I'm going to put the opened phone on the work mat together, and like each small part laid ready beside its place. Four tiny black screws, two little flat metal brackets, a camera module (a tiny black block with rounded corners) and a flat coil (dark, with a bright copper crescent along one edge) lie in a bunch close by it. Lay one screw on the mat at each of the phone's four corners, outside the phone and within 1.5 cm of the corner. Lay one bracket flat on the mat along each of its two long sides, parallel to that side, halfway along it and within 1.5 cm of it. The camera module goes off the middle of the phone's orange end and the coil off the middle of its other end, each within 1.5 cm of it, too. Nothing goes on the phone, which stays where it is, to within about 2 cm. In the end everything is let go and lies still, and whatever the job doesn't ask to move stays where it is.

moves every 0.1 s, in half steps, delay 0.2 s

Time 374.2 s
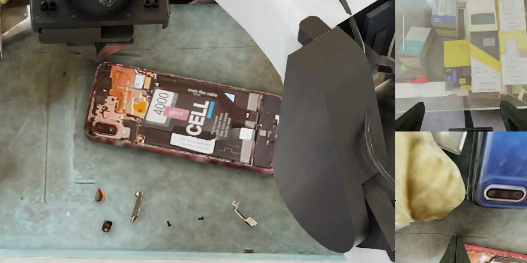C563 R502678358501600497599500512003 L408605317498588548600500505092

hold
hold
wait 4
R500500502500500500514
R502500500500500500506
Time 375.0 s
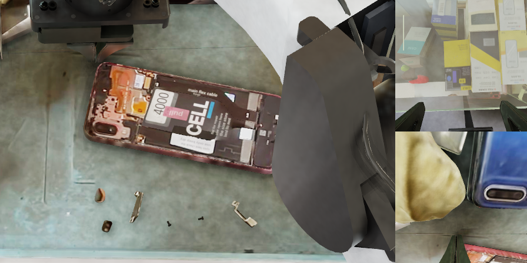C563 R502678358501600497599499512006 L408605317498588548600500505092

R493410507516500514500
R486320514533500526500
R488326501531502526500
R492356485525506523500
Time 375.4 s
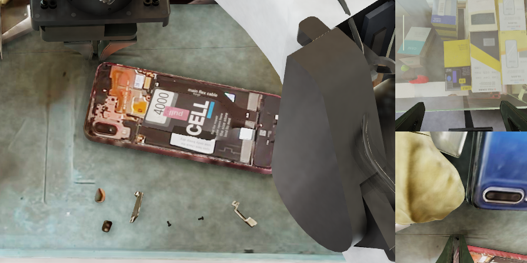C563 R502675359499600500599501512008 L408605317498588548600500505092

R501426428510518515500
R507488376497530510500
R505502339491540509511
R500486333494546513511
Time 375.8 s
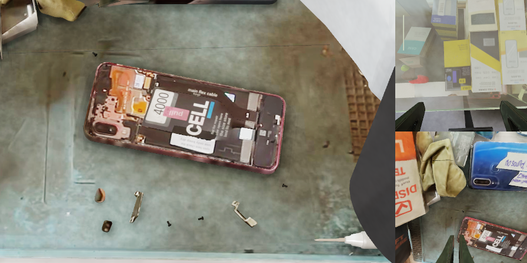C563 R502662353491599511599509506008 L408605317498588548600500505092

R499478371496542514506
R503486408497536510500
R509542443489526495500
R519590458480516481500
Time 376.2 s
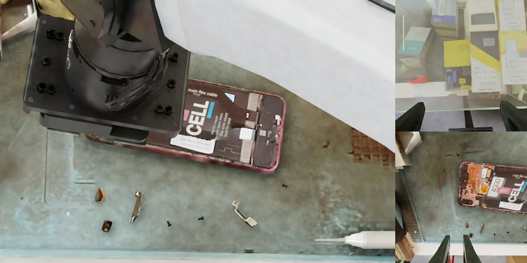C563 R502664331491599508599510487018 L408605317498588548600500505092

R514574471484508486500
R511550473487504490500
R502508480
R498494486
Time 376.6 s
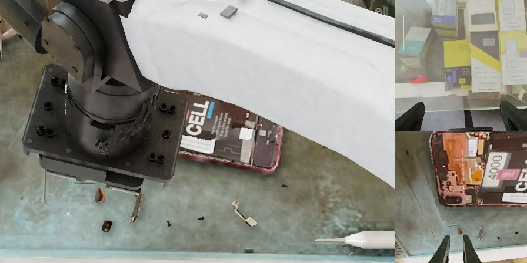C563 R504675328499600500598501482018 L408605317498588548600500505092

R498494486
R498494486
R498494486
R497490490
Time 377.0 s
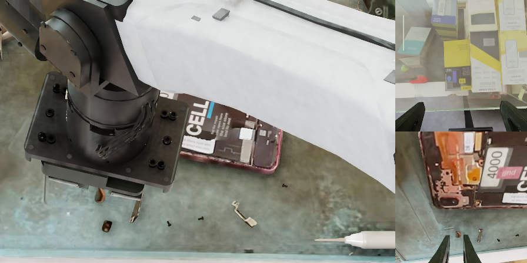C563 R504676327499600499598500481018 L408605317498588548600500505092

R497488496
R496486500
R498486502
R498490502
